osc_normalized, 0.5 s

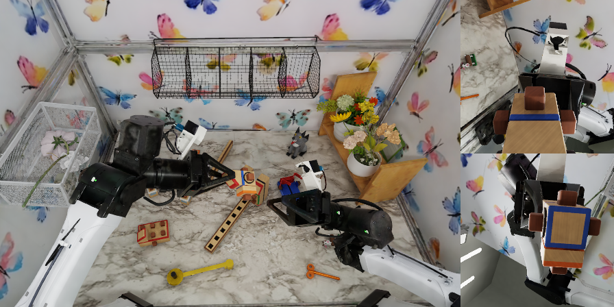R 171 -42 368, 1 92 40, 33 37 -87, 53. L 206 69 410, 19 -91 -37, -25 -41 88, 30. Camera -120 62 867, 65 0 -76, -1 -100 0

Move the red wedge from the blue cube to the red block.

[0.003, 0.001, 0.001, 0.003, 0.004, -0.004, -0.13, -0.002, 0.002, 0.002, 0.004, 0.004, 0.000, 0.68]
